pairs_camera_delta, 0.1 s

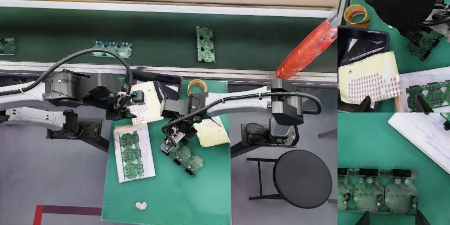R 29 112 900, -26 65 71, -79 -57 23, 51. L -120 -13 787, 61 22 76, 2 96 -29, 50. Camera 962, 0 -29 -96

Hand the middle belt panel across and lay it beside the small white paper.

R: position x=-7 y=-13 z=-17 rotation rx=+0.5 ry=-2.7 rz=+1.3 grip=+1 | L: position x=+0 y=+0 z=+0
